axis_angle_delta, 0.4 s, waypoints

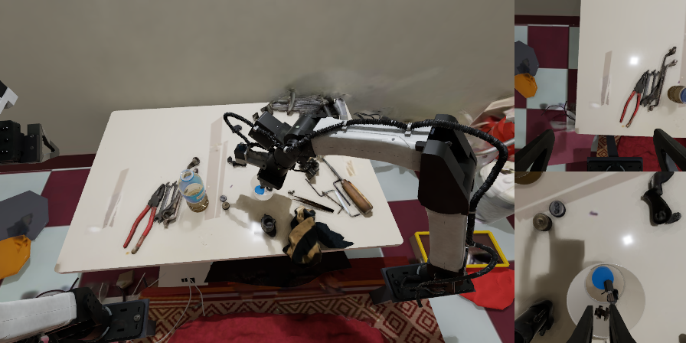R 297 -24 76, 14 30 -94, 89 -46 -1, 15. L 273 445 307, 45 -1 -89, 0 -100 1, 94. Camera -77 43 691, 55 -7 -83, -12 -99 0

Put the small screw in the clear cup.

right position: 0.4 0.5 -2.9; rotation: -0.91 -0.22 -0.36 1.2; gripper: 0.9
left position: 0.0 0.0 0.0
